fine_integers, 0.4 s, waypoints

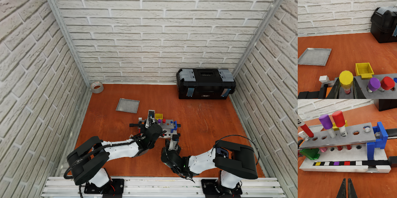R 228 -32 57, 91 18 -38, 10 -97 -24, 3. L 323 67 154, 95 -6 -32, -7 -100 -4, 20. Camera -118 80 895, 62 0 -78, 0 -100 1
22847,-3160,5734,-24132,731,-15835,317,32286,6684,15379,25359,-1255,18278,1951

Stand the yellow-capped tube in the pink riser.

22907,-3140,5675,-24147,861,-15763,293,32377,6602,14905,25380,-1181,18156,0
